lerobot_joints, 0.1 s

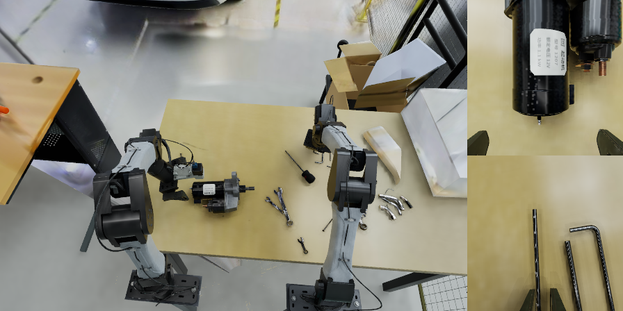R joints 0 136 104 -34 9 15, 548 -255 20, 41 -15 -90, -30 -95 2, 14. L joints 12 100 65 -58 29 97, 302 211 80, 6 -48 -88, -99 -10 -1, 92. Camera -109 30 918, 54 3 -84, 8 -100 1
{"right_j1.pos": 0.1, "right_j2.pos": 135.7, "right_j3.pos": 103.9, "right_j4.pos": -33.7, "right_j5.pos": 8.6, "right_j6.pos": 15.3, "right_grip.pos": 15, "left_j1.pos": 12.0, "left_j2.pos": 100.3, "left_j3.pos": 65.3, "left_j4.pos": -57.8, "left_j5.pos": 28.7, "left_j6.pos": 96.8, "left_grip.pos": 99}

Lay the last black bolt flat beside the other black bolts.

{"right_j1.pos": 0.7, "right_j2.pos": 119.7, "right_j3.pos": 89.6, "right_j4.pos": -30.9, "right_j5.pos": 10.6, "right_j6.pos": 18.8, "right_grip.pos": 14, "left_j1.pos": 12.0, "left_j2.pos": 100.3, "left_j3.pos": 65.3, "left_j4.pos": -57.8, "left_j5.pos": 28.7, "left_j6.pos": 96.8, "left_grip.pos": 100}
